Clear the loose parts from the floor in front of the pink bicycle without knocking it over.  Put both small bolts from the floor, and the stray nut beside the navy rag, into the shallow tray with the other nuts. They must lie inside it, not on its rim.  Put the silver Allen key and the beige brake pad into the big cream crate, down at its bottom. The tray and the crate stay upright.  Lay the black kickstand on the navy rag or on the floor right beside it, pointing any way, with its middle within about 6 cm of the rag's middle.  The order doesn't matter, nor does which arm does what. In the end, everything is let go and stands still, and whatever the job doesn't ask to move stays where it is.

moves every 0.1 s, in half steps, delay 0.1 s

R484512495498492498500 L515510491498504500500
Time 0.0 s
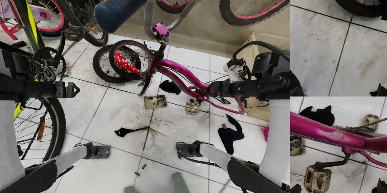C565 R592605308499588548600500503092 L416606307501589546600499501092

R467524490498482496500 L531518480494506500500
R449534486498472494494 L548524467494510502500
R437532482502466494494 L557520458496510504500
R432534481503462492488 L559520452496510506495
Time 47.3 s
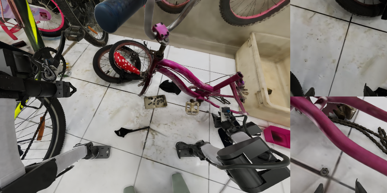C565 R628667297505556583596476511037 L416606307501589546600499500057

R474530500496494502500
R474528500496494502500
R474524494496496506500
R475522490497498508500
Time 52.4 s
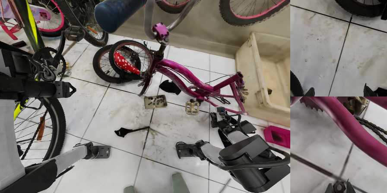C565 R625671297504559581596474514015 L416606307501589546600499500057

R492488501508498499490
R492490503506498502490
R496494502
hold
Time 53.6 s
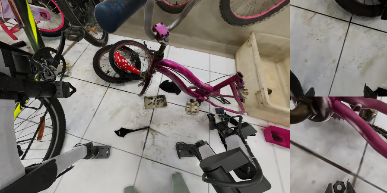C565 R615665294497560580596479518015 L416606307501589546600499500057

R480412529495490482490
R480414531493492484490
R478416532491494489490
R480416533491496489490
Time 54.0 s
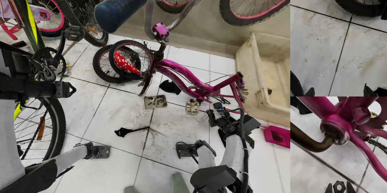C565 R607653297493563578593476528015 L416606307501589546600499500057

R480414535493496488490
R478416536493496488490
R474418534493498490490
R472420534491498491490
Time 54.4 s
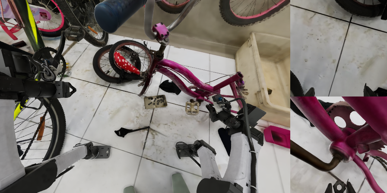C565 R601640302489566574590474536015 L416606307501589546600499500057

R466426534491498491490
R462430535491498491490
R452446529491498491490
R444454528493498488490
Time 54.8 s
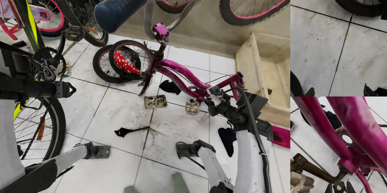C565 R592630306485569571586474543015 L416606307501589546600499500057

R439474520491500489490
R437484516491502489490
R439496512493502488490
R439500512493504488490
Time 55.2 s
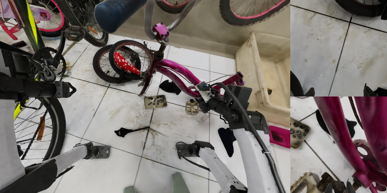C565 R578628308482574565581474552015 L416606307501589546600499500057

R441508514495504490490
R439514516495504490490
R441522518495504490490
R441534516493504490490
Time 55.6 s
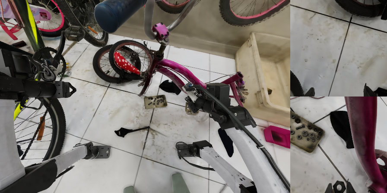C565 R565631309480577560577474558015 L416606307501589546600499500057

R445542516493502490490
R445552512491502489490
R447562512489500489490
R449566512489500489490
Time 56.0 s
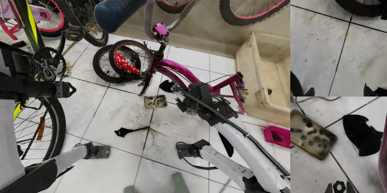C565 R553637310479580556574476563015 L416606307501589546600499500057

R451568511489498491490
R453570509489498491490
R455574509487496493490
R457578509488494495490
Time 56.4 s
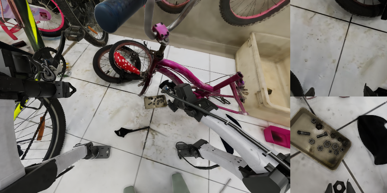C565 R544648312478584550572479567015 L416606307501589546600499500057

R465584510486492497490
R471586510484490499490
R478564504486492499490
R490558505486490503490
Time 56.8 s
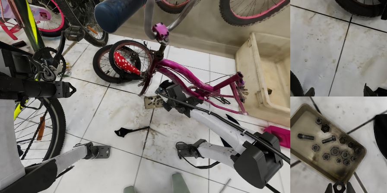C565 R539660315477587543570484570015 L416606307501589546600499500057

R497552510488490507490
R503554510488490505490
R500554502486490499490
R496546500488490497490
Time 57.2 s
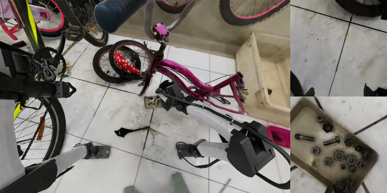C565 R538667316471588537569492572015 L416606307501589546600499500057

R496538502490492495490
R496528506494494494490
R497520510498496494490
R497516514500496494490
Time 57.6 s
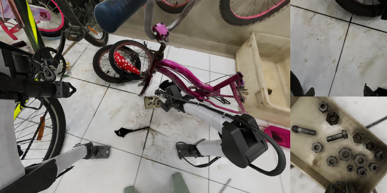C565 R538673315471591530567496574015 L416606307501589546600499500057

R495514516500498494490
R495516516500498494490
R493510519
R495506518502498496514
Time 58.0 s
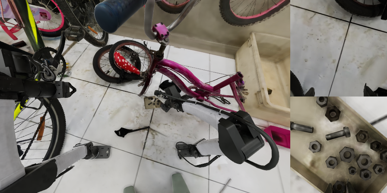C565 R538676314473592527567498575015 L416606307501589546600499500057

R495502516502498496514
R495500516504498496511
R495500516
R495500516
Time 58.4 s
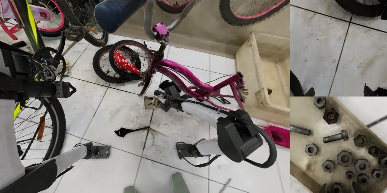C565 R538677315473592527567498575028 L416606307501589546600499500057

R495498514
R499496512
R501494508
R500498504
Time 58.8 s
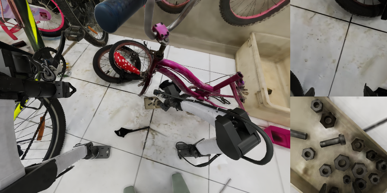C565 R538677316474592528566496575028 L416606307501589546600499500057

hold
hold
R502480498504500504500
R506462494511500507500
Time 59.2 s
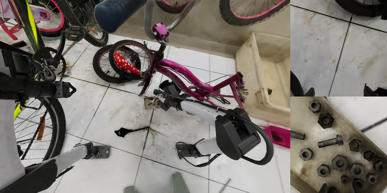C565 R538676317475592528566495575028 L416606307501589546600499500057

R501444482512492505500
R496434466512484503500
R482454445504474496500
R461470433499466492500
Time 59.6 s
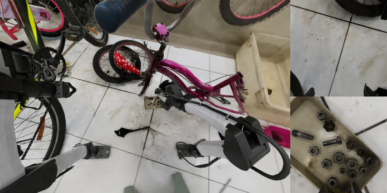C565 R538668315472590533563492577028 L416606307501589546600499500057

R445482432497464488500
R438478440499466490500
R436478446501468492506
R438486446499470490506
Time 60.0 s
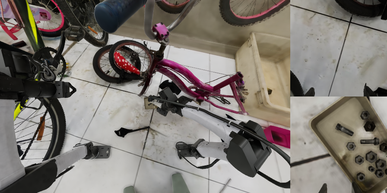C565 R529666304473593524546491588029 L416606307501589546600499500057

R440492444497472488505
R440498442497472486500
R442500442497472486500
R442500442497474486500
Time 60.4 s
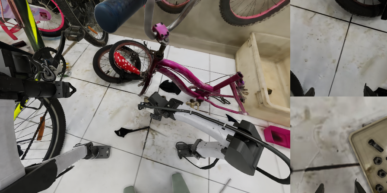C565 R518664295475595517529490595035 L416606307501589546600499500057

R442500444497474486500
R442502444497474486500
R442504444495474488500
R442506442495474488500
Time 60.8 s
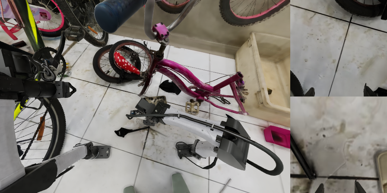C565 R508664285481597511512491599035 L416606307501589546600499500057

R446510444495474488500
R454512449497476488500
R465512458497480490500
R472514468497482490500
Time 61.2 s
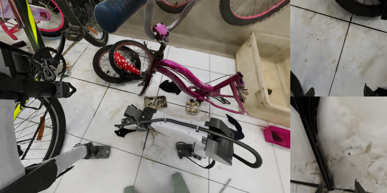C565 R499666277485599506497493600035 L416606307501589546600499500057

R478514473497484492500
R482514477499486492500
R488512477500488494500
R489510481500490494500
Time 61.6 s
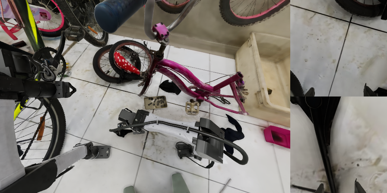C565 R494668274489599505489494599035 L416606307501589546600499500057

R493508484498492494500
R495510484498490494500
R495512484498490494500
R495514482498488494500
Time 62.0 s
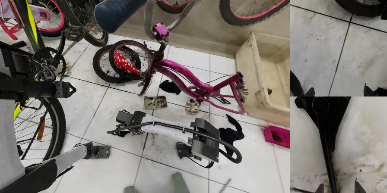C565 R493669273490599504485494599035 L416606307501589546600499500057

R497510484498490494500
R501506488498494496500
R501504490
R501502490
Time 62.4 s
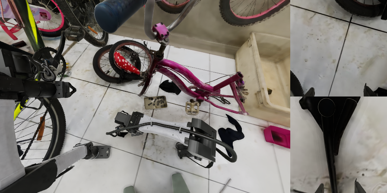C565 R492670272492600504482495598035 L416606307501589546600499500058

R501502490
R501502490
R501502490
R502502494
R502502496
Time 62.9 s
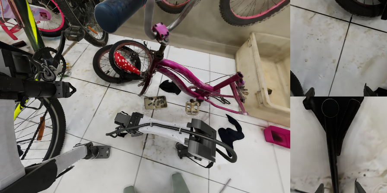C565 R492670271492600504481495598035 L416606307501589546600499500058

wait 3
R496514494498498496500
R491526489498498494500
R489534489497498492500
R489530491498498494500
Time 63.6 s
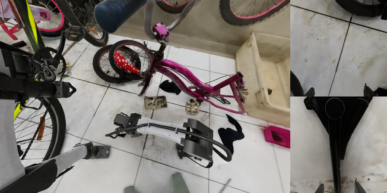C565 R492673270496600502480497598035 L416606307501589546600499500058

R490516499
R492512501500502498500
R490512501
R492514501500500498500
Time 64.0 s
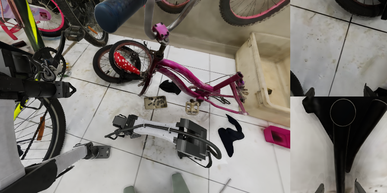C565 R491677269499600501478499598035 L416606307501589546600499500058

R494512502
R494510502
R494510502500500500500
R496514502
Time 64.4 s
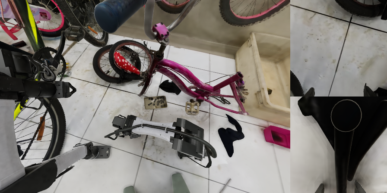C565 R491679269501600501478500598035 L416606307501589546600499500058

R496514502
R498514502
R498514502
R498514502
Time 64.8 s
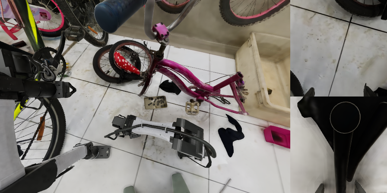C565 R491679269501600501478499598035 L416606307501589546600499500058

R500514502
R502514500
R502514500
R502514500
R502514500498500498464
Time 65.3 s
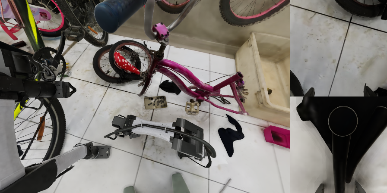C565 R490679269500600501478499598035 L416606307501589546600499500058

R502514500498500498464
R508510497498500496486
R508510497498500494485
R508510497498500496485
R508492497498500500490
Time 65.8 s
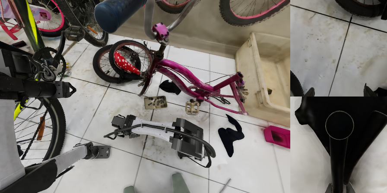C565 R489679269499600501478498598015 L416606307501589546600499500058

R510472497500500504490
R508454497501500508490
R508434497503500514490
R506426498503500516490
R504422500505500518490
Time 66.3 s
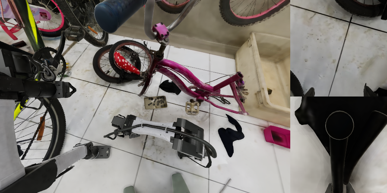C565 R489677269498600502478498598015 L416606307501589546600499500058

R504440500503500514490
R508456497501500510490
R510466497500500506490
R510466497500500506490
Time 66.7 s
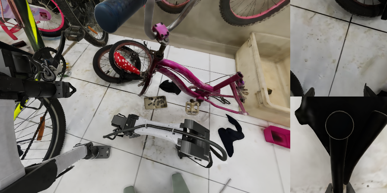C565 R489673269494600503478496597015 L416606307501589546600499500058

R510466497500502506490
R508466497501502508490
R506470500501502508490
R502478500
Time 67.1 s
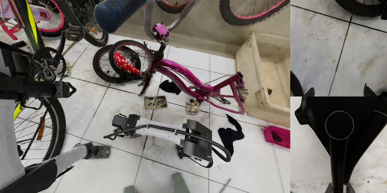C565 R490671269493600503478495597015 L416606307501589546600499500058

R502492500
hold
R504502502
hold
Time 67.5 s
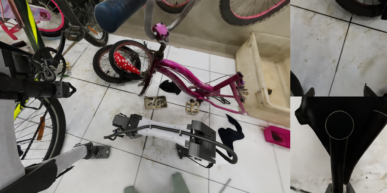C565 R490669269491600503478495597015 L416606307501589546600499500058

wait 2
R518490501
R536482499500504498490
R556472500500508498490
R567468505500510498490
